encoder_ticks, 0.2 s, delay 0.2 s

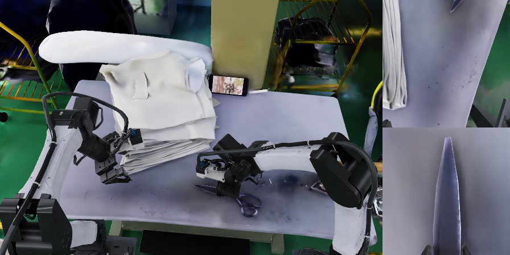R joints 52 109 65 -29 -9 -25, 224 -10 24, 6 34 -94, 98 -21 -1, 23. L joints 3 65 61 -78 29 72, 191 268 191, 15 -48 -86, -94 -33 1, 91. Camera -297 34 948, 65 6 -76, 8 -100 -1
2638,3284,2790,1720,1948,1768,23,2082,2784,2738,1159,2383,2864,91

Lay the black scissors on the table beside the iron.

2557,3166,2716,1738,2008,1931,0,2082,2784,2738,1159,2383,2864,92
